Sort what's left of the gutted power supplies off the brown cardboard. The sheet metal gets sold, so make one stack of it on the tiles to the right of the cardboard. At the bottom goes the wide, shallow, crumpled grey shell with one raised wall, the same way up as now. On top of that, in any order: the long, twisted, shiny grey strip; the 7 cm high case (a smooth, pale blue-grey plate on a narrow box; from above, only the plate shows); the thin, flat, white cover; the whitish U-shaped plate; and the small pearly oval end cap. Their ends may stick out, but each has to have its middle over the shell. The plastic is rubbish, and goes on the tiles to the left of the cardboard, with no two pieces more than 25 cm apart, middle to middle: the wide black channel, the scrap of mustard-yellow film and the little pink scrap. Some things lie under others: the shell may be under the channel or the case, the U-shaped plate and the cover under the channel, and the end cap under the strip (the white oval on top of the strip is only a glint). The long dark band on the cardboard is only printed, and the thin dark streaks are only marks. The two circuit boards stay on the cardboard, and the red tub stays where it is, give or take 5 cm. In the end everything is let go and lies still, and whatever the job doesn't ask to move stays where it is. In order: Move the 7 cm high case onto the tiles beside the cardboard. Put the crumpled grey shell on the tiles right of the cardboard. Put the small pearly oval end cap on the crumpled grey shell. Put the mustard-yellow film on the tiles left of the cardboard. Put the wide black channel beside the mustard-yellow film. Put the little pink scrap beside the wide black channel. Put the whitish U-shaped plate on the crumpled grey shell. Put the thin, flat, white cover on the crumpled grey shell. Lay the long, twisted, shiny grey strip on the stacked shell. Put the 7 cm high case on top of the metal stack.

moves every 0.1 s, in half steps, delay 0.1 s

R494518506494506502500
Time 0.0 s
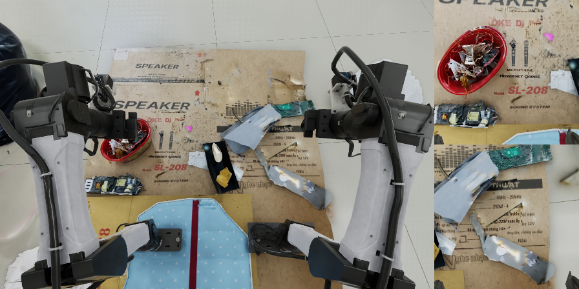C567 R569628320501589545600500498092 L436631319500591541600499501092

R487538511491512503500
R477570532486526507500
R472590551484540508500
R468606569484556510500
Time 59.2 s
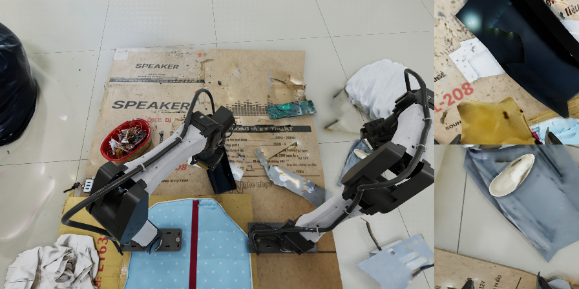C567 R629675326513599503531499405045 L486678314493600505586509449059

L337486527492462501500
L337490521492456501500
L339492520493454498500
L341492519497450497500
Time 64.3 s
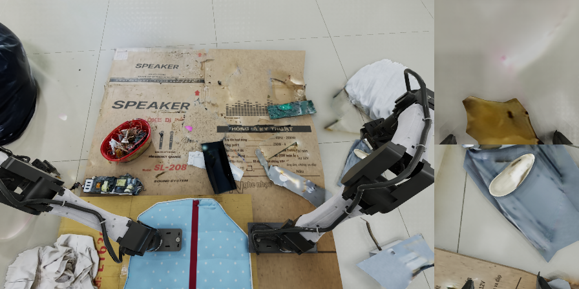C567 R629675326513599503531499405045 L339710301504600498556499583072

L494478502499500504500
L487456505501500508500
L486394514506502517500
L484330521510502526500
L517310530510504528500
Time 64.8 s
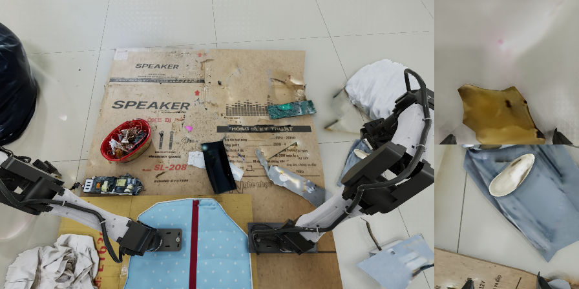C567 R629675326513599503531499405045 L342708300509600496556498583072

L548300538511506530500
L599336545506508523500
L632386546502508516500
L643422548501510515495
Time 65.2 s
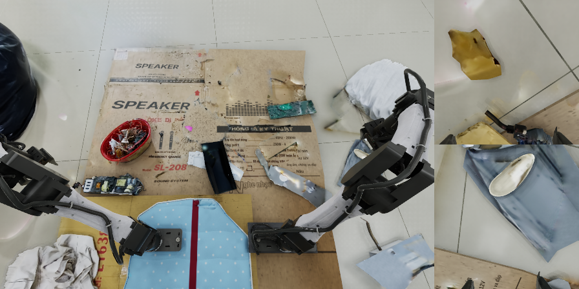C567 R629675326513599503531499405045 L354687305503600499562499579072

L638430552502510518495
L635428549504510522490
L634428547505510526490
L636436542505512526490
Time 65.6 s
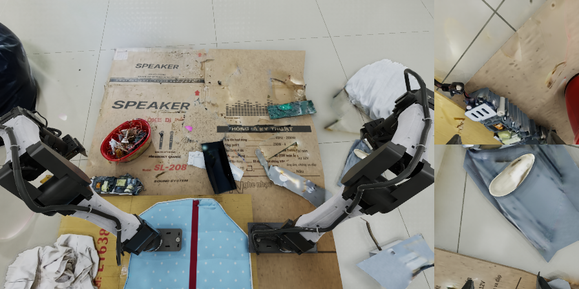C567 R629675326513599503531499405045 L381683313503600495571502570061

L638446539505512526490
L640454534504512524490
L641458530506512523490
L643460525509510524490
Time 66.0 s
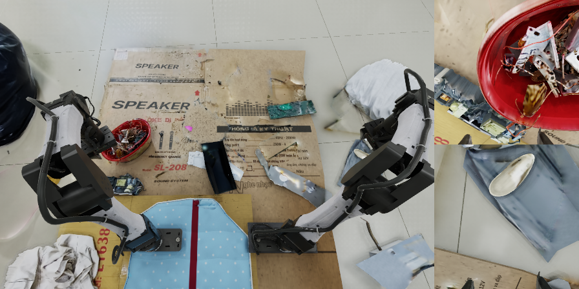C567 R629675326513599503531499405045 L408680320496600491581508558046

L645460520511510524490
L645462513513510523490
L646464509514510522491
L647468500516508522490
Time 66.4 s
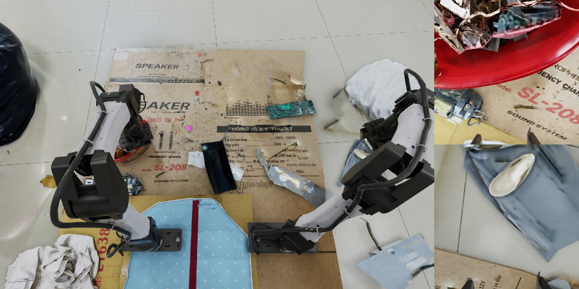C567 R629675326513599503531499405045 L436680323487599491589516543030

L646472498520506520493
L647480494519504517494
L647488494518504515500
L648496497519502512500
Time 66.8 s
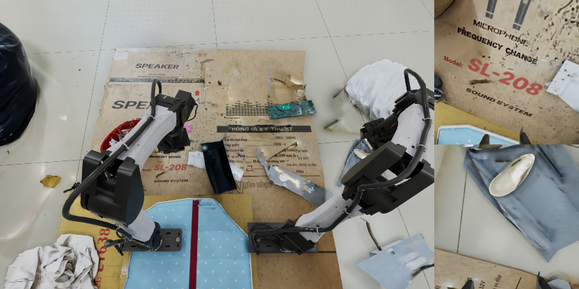C567 R629675326513599503531499405045 L464680320478597494593523530020

L654496502523502511500
L656498501522500507500
L658502500522496503500
L646504498521492499500
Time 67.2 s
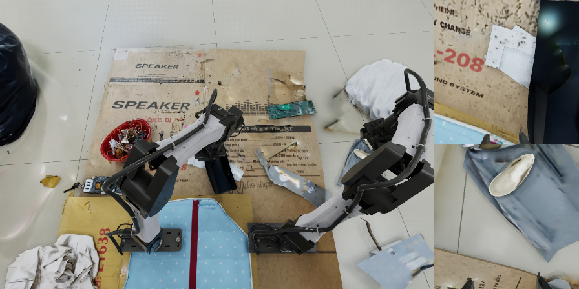C567 R629675326513599503531499405045 L490686316470595497593530521019

L635502498520490497500
L602494499518490496500
L577486500516490496500
L544476505513490495500
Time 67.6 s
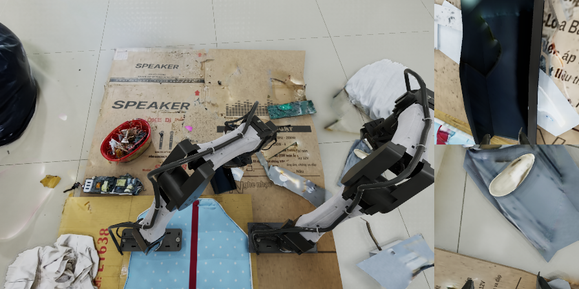C567 R629675326513599503531499405045 L510692313466594500592533520019

L528472513514492493500
L518470515512494491500
L516470514512494491500
L516470514512496491500
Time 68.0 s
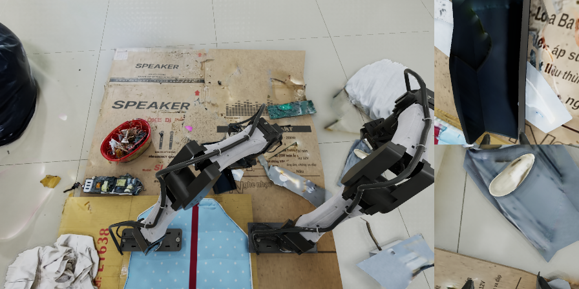C567 R629675326513599503531499405045 L512692312466594500592533522019

L516470514512496491500
L513472512511496494500
L507476508509498495500
L504480505508500497500
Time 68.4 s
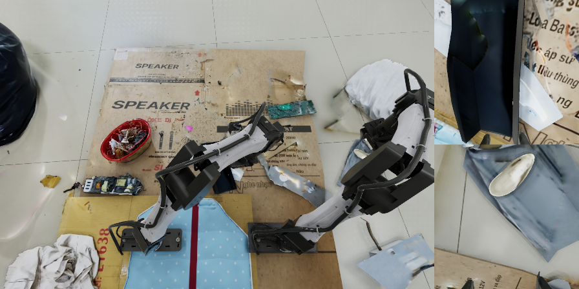C567 R629675326513599503531499405045 L514691313468595501592531525019

L501484504
L501484504
L501488504
L501492502
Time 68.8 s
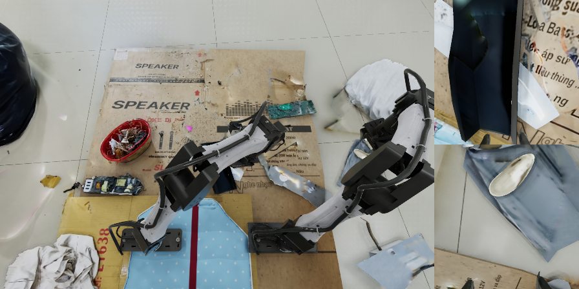C567 R629675326513599503531499405045 L514689313468595503592530526019

hold
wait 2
L493520498497500503500
L487538494494500506500
L483562493494500506500
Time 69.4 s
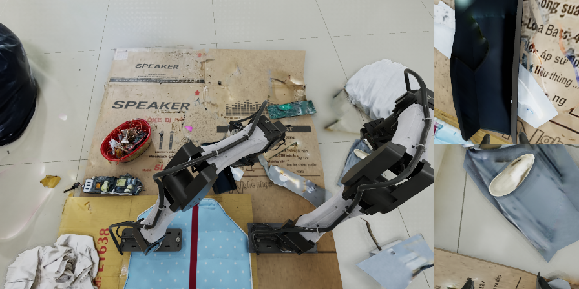C567 R629675326513599503531499405045 L514689314469595504592529526019

L476582494493502509500
L476584494492502507500
L477580496492502507500
L476574494491502510500
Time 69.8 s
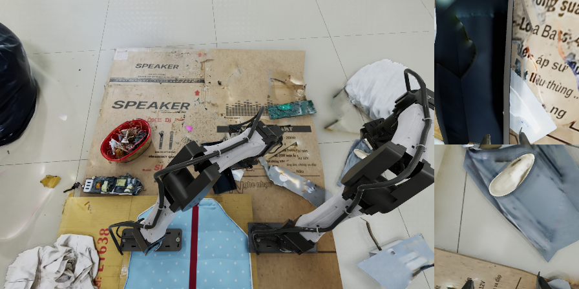C567 R629675326513599503531499405045 L514696314471595506593526526019

L473572491491502510500
L476564494491502510500
L477554496491502510500
L480544497493502509500
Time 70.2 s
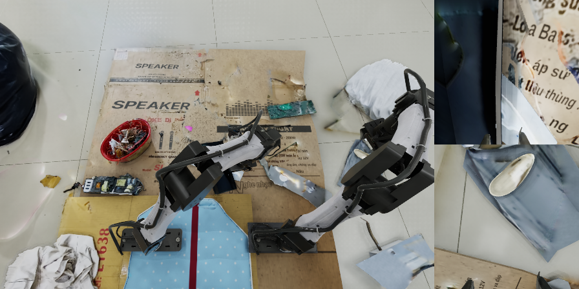C567 R629675326513599503531499405045 L515700314472596507593525526019

L477542496491502510500
L476542492491502510482
L476542492491502510482
L474540492489500510500
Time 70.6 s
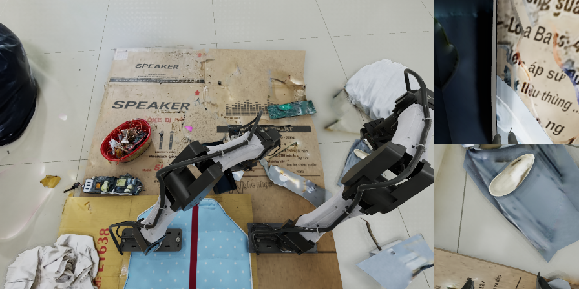C567 R629675326513599503531499405045 L515701315473596508593524526002

L476538492489500510500
L485514499494500506500
L499484503498502501500
L513440506502502495500
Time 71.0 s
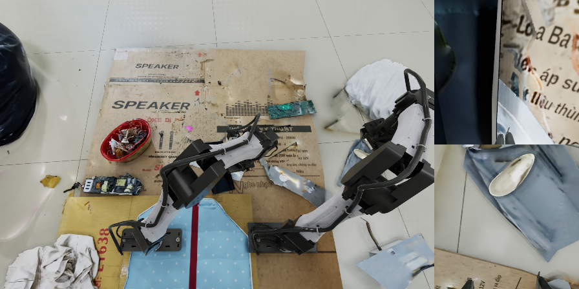C567 R629675326513599503531499405045 L513704314470595505593528525000

L520408508505500492500
L518396504505500492500
L508394493502500495500
L509420495504500494500
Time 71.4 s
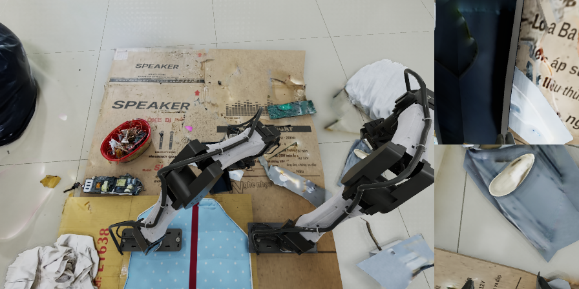C567 R629675326513599503531499405045 L511696313465594502591533524000

L516448503507500491500
L517464505507498489500
L514466503507498491500
L514466503507500491500
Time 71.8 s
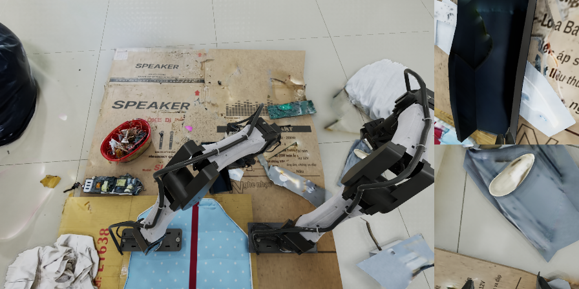C567 R629675326513599503531499405045 L511692313465594501591534524000

L514466503507500491500
L514470503505500492500
L511480502504500494500
L506492498
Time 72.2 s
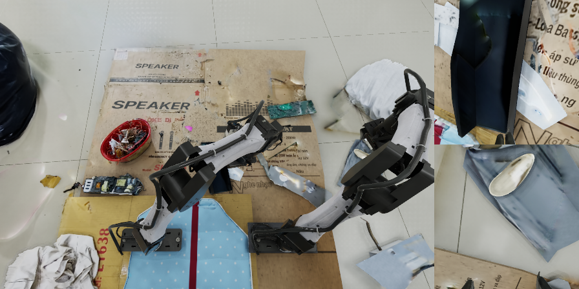C567 R629675326513599503531499405045 L512688313468595504592530525000

L501500497
L499502498
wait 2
L496520499498504505514
L493536498495510510511
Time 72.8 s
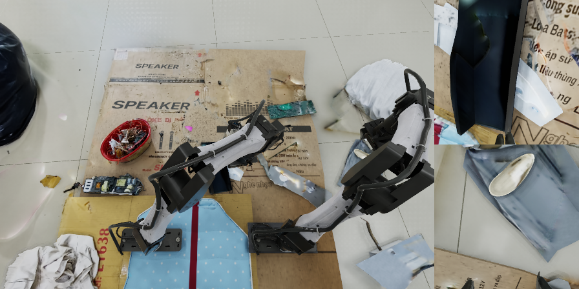C567 R629675326513599503531499405045 L513687313469595505592529525002

L487558500494514513516
L481580500492518518508
L471590498490516519500
L468590494489512517500
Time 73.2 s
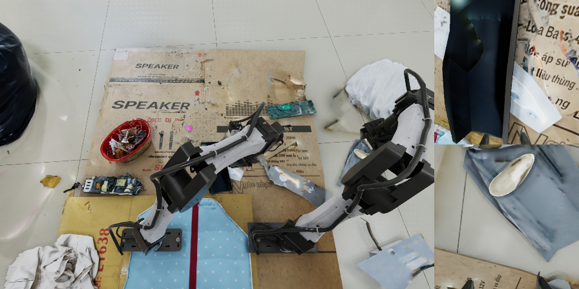C567 R629675326513599503531499405045 L513691314468595506593530522020

L468578494492510513500
L471570496493506511500
L474566499495506510500
L477566500497506510500
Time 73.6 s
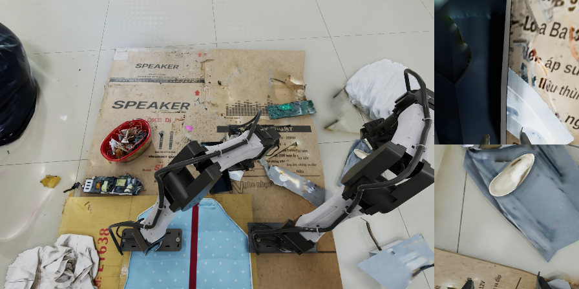C567 R629675326513599503531499405045 L512699314468595507594530519020

L476556498495504510500
L473546495492504513500
L475538496491504512500
L478538497493504511500
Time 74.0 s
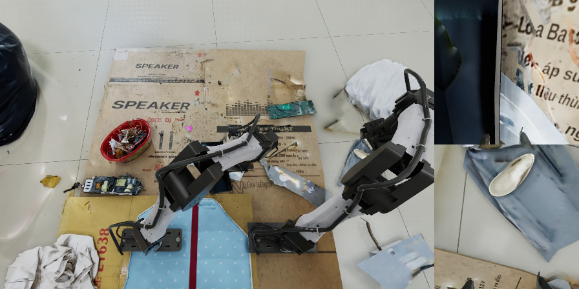C567 R629675326513599503531499405045 L512702314469595508594529518020

L478538497493504511500
L475536496493502511500
L478530497493502511500
L487518500496502506500
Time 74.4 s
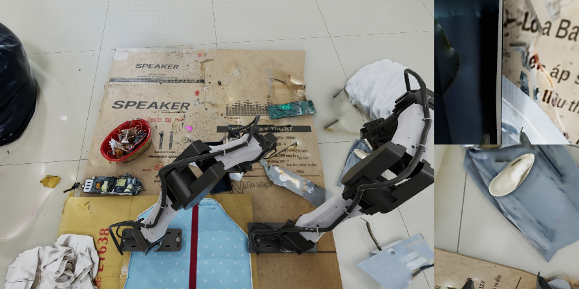C567 R629675326513599503531499405045 L510705314466594506593533517020

L496506501
hold
hold
hold
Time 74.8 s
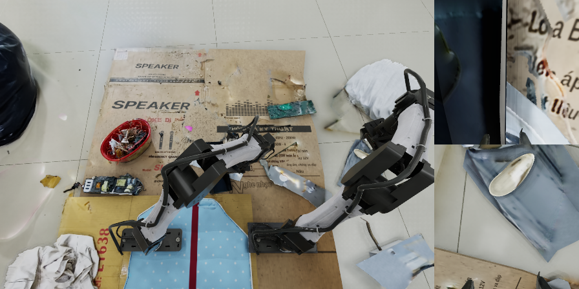C567 R629675326512599503531499405045 L509706314464593506593534515020

L500500500502498499480
L500500500500498500480
hold
hold
